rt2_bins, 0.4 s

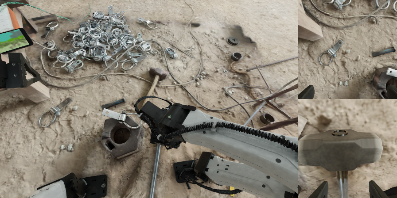R 127 -100 48, -3 -2 -100, -32 -95 3, 53. L 272 278 320, 47 0 -88, 1 -100 1, 94. Camera 57 0 570, 45 -12 -89, -14 -99 6

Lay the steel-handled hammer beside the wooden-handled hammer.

0 128 128 112 128 128 127 112 128 128 128 128 128 128 0
